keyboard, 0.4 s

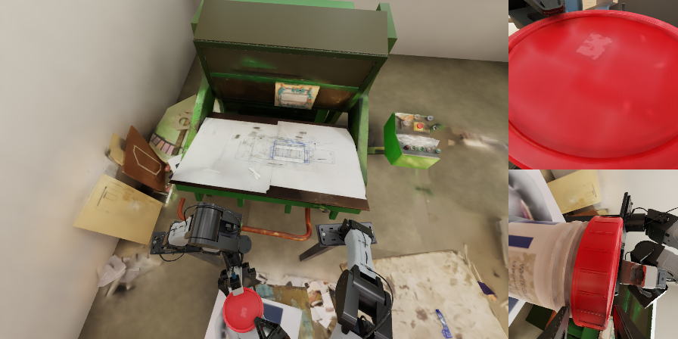R 7 790 -106, -69 44 58, -28 -89 36, 39. L -52 861 -35, 29 31 -90, -95 1 -30, 86. Camera 1021, -1 89 46, 100 1 0

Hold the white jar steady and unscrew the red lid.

R> r1 q1 L> x5
